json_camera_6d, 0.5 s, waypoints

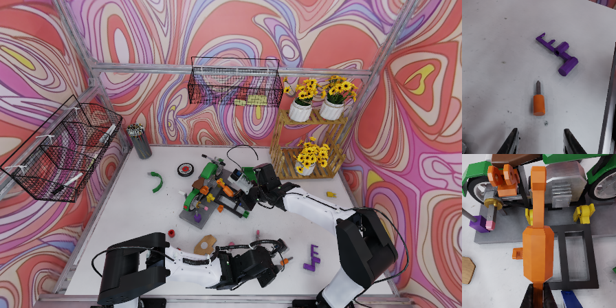R 20 170 806, -68 23 70, 50 -55 67, 7. L 154 370 695, 74 20 64, 43 58 -69, 38. Camera 818, 2 -70 -72
{"right": {"position": [0.020, 0.170, 0.806], "rotation": [-0.540, -0.802, -0.255, 0.502, -0.550, 0.668], "gripper": 0.007}, "left": {"position": [0.154, 0.370, 0.695], "rotation": [0.512, -0.787, -0.345, 0.434, 0.584, -0.686], "gripper": 0.038}}

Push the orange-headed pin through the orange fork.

{"right": {"position": [0.019, 0.171, 0.805], "rotation": [-0.538, -0.803, -0.258, 0.495, -0.548, 0.674], "gripper": 0.000}, "left": {"position": [0.174, 0.383, 0.707], "rotation": [0.572, -0.738, -0.358, 0.437, 0.643, -0.628], "gripper": 0.040}}
